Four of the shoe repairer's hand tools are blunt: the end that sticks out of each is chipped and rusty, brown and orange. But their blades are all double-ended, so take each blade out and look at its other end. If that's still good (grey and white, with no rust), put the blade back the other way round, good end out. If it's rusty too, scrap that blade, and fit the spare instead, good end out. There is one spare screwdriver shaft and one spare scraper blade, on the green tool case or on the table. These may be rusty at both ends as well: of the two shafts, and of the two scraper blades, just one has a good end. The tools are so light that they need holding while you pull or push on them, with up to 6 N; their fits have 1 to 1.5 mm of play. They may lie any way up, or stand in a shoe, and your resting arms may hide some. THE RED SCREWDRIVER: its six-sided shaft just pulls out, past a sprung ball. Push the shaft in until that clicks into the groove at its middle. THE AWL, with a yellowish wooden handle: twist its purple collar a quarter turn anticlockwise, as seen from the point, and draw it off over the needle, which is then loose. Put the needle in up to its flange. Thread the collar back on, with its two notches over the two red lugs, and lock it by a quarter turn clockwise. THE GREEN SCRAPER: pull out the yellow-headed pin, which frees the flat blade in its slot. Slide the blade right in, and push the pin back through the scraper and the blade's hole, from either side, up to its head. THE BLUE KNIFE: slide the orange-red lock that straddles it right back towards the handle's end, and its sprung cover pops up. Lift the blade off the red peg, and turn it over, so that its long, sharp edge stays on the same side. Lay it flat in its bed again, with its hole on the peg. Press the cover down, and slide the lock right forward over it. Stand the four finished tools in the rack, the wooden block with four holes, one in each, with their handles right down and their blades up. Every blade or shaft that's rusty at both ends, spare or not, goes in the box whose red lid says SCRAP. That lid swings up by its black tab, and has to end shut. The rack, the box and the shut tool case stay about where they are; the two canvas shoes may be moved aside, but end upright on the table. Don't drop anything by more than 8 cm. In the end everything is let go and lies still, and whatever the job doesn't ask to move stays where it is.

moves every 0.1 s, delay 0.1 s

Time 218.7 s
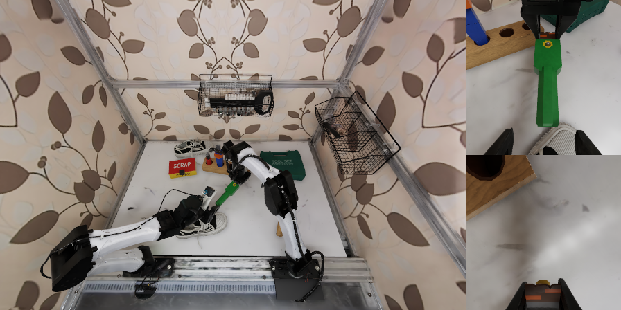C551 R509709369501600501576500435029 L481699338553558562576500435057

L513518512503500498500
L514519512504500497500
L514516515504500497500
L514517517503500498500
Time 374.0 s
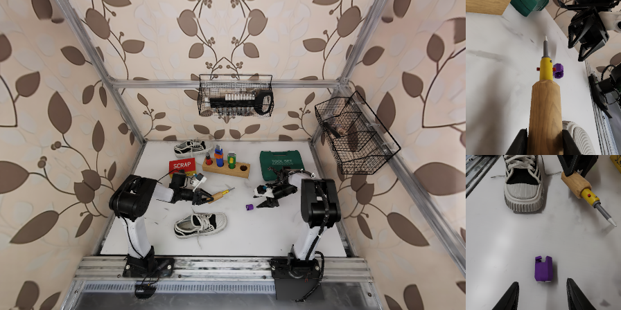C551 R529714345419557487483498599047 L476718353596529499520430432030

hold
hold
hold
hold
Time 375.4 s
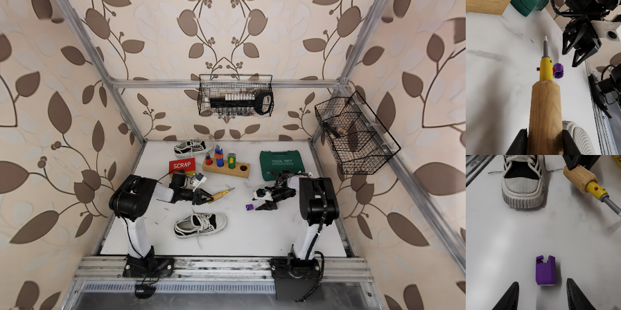C551 R527720344417555487483497598047 L476718353596529499520430432030

R487521503
R487521502
R490517501
R493512501
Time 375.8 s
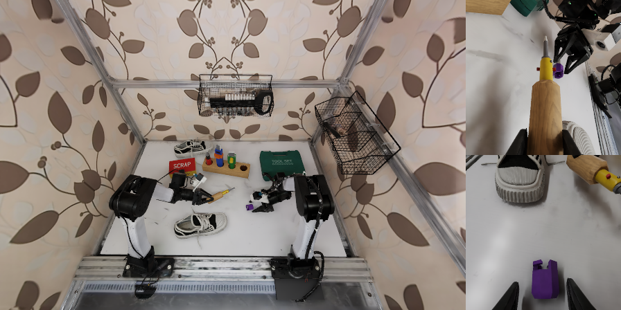C551 R524726344418555488483496598047 L476718353596529499520430432030

R495506502
R496505501
R496505500
R497504499
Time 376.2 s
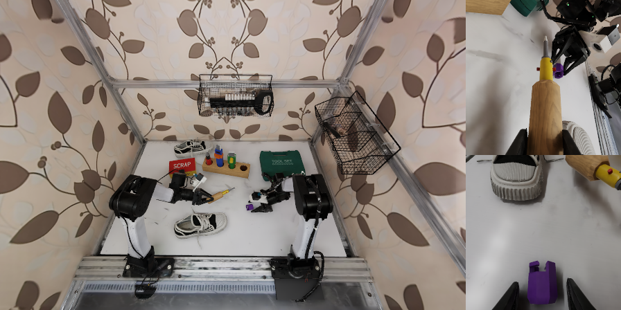C551 R523727345417555488483496599047 L476718353596529499520430432030

R498503499
hold
R500500501500500500460
R500500501500500500460
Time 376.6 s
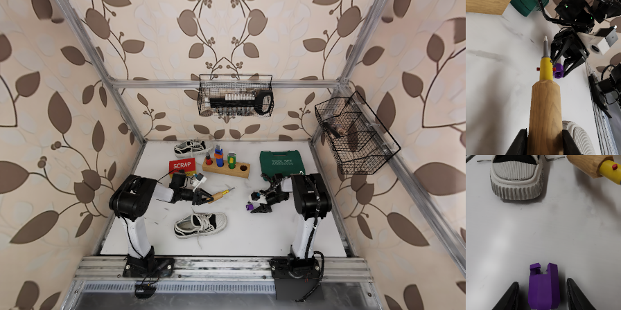C551 R523728345418555487483498599037 L476718353596529499520430432030

R500499501500500500474
R500499501501500500475
R500499501501500500475
R500499501501500500475
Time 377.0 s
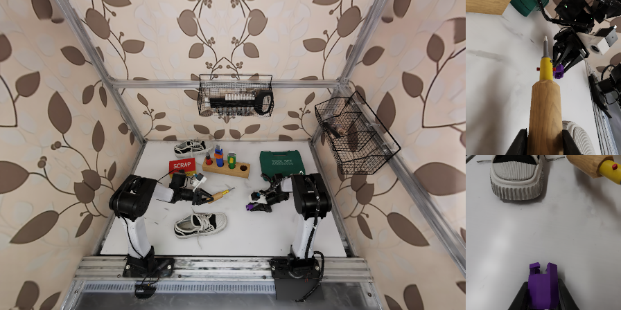C551 R523728345417555487483498599026 L476718353596529499520430432030

R500479500
R500459500
R500460501
R500469501
R500487497
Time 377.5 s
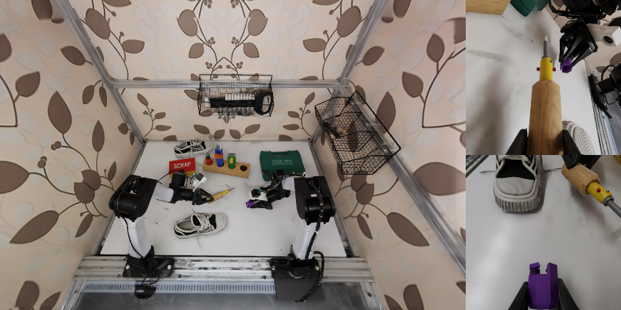C551 R523722346417555488483496599026 L476718353596529499520430432030

R501496494497500500490
R501496495
R501496496
R500496498
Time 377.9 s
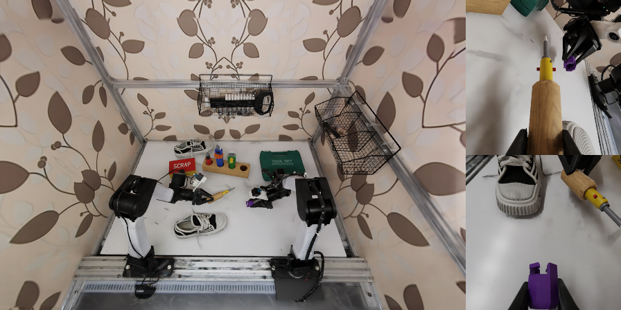C551 R522719345417555488483497599026 L476718353596529499520430432030

R500497499
R500497500
R500497500
hold
